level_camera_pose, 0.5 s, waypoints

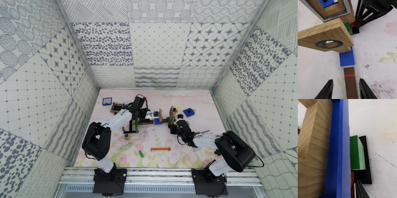R 178 861 415, -33 65 69, 91 40 6, 20. L 14 775 438, 61 77 20, -4 28 -96, 42. Camera 906, 0 78 62, 100 0 0
R544715354467565569591540506020 L504694359561577520496528404042

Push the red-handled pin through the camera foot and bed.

R545716348467565569591540506019 L504694359560577520496528404042
